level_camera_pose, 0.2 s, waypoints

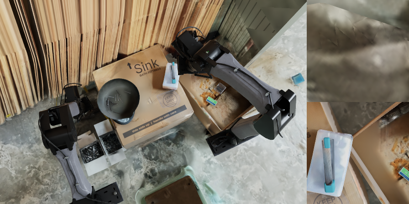R 136 864 368, -2 94 33, 100 0 7, 60. L -362 1225 290, -10 96 25, 83 -6 55, 59. Camera 1243, 0 97 25, 100 0 0
R534716342498594533600500507060 L410806323490596525583494555059

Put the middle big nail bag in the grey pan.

L409806322490596525583494555019
